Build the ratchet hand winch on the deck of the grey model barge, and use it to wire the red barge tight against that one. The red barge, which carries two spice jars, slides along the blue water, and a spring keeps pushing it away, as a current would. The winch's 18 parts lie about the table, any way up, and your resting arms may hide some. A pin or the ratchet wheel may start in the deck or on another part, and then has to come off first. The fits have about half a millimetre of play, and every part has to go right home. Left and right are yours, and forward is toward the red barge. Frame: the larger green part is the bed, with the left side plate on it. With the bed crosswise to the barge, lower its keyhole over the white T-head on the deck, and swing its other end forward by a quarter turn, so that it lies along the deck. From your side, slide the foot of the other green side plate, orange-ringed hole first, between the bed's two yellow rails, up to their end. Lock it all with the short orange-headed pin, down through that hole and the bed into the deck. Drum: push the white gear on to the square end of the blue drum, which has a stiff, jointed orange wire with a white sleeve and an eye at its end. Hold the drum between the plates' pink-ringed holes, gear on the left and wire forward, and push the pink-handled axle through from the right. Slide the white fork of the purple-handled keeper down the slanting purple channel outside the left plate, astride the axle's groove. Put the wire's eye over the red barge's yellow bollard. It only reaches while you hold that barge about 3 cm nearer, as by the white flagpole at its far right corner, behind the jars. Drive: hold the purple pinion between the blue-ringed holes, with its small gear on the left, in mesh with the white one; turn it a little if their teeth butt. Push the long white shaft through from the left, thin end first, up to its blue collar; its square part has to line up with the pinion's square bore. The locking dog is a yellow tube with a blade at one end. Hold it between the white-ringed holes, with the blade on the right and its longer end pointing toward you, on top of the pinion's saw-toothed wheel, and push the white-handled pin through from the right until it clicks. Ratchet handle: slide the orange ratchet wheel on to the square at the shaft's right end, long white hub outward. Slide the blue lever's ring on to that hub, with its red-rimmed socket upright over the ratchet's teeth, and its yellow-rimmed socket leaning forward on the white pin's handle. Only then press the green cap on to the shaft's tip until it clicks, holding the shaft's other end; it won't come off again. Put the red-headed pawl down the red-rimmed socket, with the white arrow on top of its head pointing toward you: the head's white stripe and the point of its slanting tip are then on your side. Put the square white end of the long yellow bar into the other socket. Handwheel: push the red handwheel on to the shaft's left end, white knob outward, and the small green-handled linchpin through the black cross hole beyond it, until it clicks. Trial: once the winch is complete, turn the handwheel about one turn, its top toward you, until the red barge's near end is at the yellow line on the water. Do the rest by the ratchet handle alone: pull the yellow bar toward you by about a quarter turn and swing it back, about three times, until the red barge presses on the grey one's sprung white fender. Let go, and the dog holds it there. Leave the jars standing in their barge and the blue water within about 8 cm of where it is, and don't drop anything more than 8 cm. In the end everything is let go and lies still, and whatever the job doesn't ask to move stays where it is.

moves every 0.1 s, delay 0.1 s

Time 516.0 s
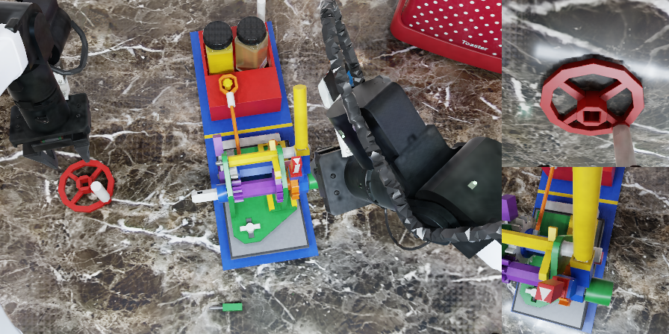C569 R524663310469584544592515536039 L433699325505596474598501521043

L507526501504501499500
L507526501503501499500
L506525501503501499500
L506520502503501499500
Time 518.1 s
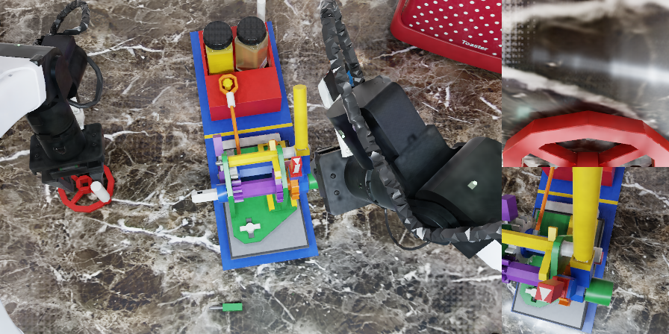C569 R524663310469584544592515536039 L435714321505597474598500521043

hold
L500499500500500500460
L500499500500500500460
L500499501501500500478
L500501501501500500477
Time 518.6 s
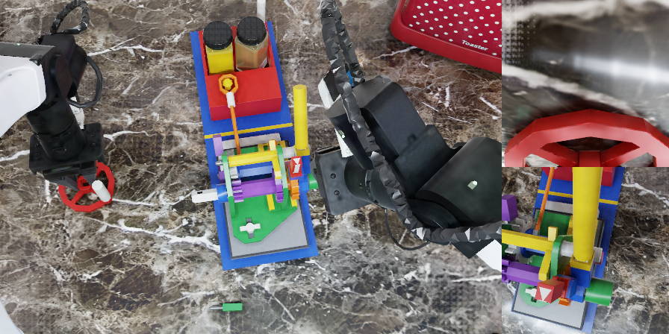C569 R524663310469584544592515536039 L435714321505596474598500521023

L500501501501500500477
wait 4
R493499497499498502500 L500493497499500501490
R486498495498496504500 L500485493497501500490
R476497493497493506500 L503475497500503497490
R468495492496490508500 L507464501504505494490
R458494490496487511500 L516461509515513485490
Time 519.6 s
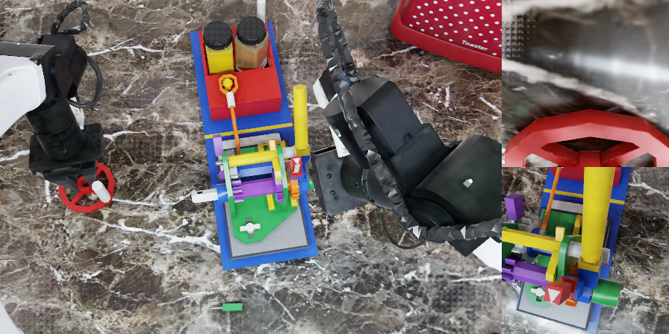C569 R522663310466584542591517538039 L435713321506596474598499521023

R452494488495485513500 L524462515524519477490
R447499485495483514500 L529466514531526473490
R444502484494482515500 L533472512534530472490
R447507482494482514500 L533474511538533473490
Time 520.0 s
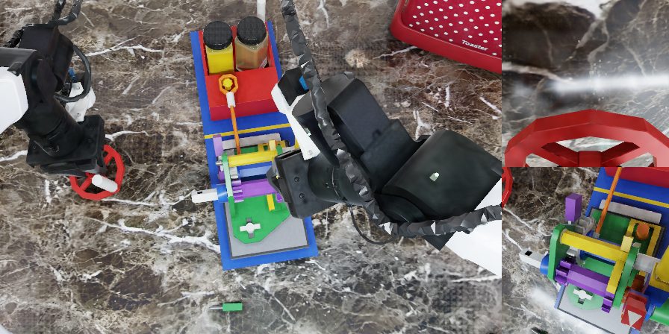C569 R509663307453582533583529548039 L442705324522597492598478502023

R451511482495483513500 L533472513541534474490
R461516483496485510500 L533469513544534476490
R469522484496487508500 L533467514547534478490
R480525487497490505500 L532466511549534480490
